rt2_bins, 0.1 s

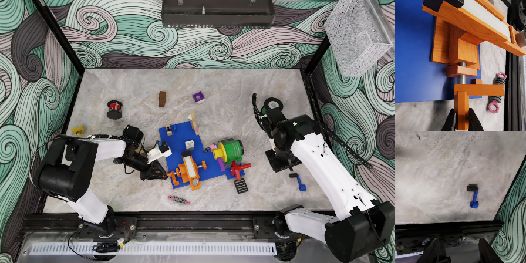R 180 -296 170, 3 -32 -95, 26 -91 31, 45. L 186 119 30, -22 -75 -63, -78 -24 57, 16. Camera -90 0 890, 48 -1 -88, 0 -100 1

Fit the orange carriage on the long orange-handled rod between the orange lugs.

0 123 123 127 129 131 128 131 128 128 128 128 128 128 255
